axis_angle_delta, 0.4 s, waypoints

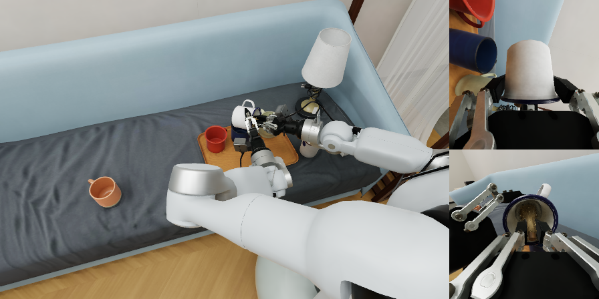R 590 114 200, 67 70 -23, 71 -70 -9, 20. L 607 126 198, 99 -12 -11, 13 19 97, 83. Camera 12 406 974, 52 -17 -84, -31 -95 0

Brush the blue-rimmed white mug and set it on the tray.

right position: 0.0 0.0 0.2; rotation: -0.66 -0.67 0.33 6.3; gripper: 0.0
left position: 0.0 0.0 0.0; gripper: 4.2
